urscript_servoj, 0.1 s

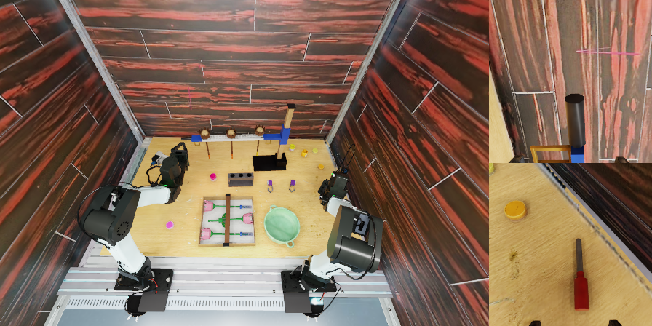R joints -21 87 39 10 9 8, 369 -474 94, 66 -43 -61, -55 -84 0, 40. L joints -16 102 47 52 -19 -85, 493 223 203, 100 5 -4, 5 -9 99, 54. Camera -112 -47 859, 63 -2 -78, 0 -100 2
servoj([-0.3681, 1.5261, 0.6822, 0.1797, 0.1643, 0.1480]) # right
rq_move(142) # right
servoj([-0.2736, 1.7763, 0.8186, 0.9157, -0.3286, -1.4912]) # left
rq_move(103) # left

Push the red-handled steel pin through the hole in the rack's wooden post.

servoj([-0.3681, 1.5261, 0.6838, 0.1782, 0.1655, 0.1484]) # right
rq_move(143) # right
servoj([-0.2951, 1.8052, 0.8569, 0.9519, -0.3575, -1.5574]) # left
rq_move(104) # left
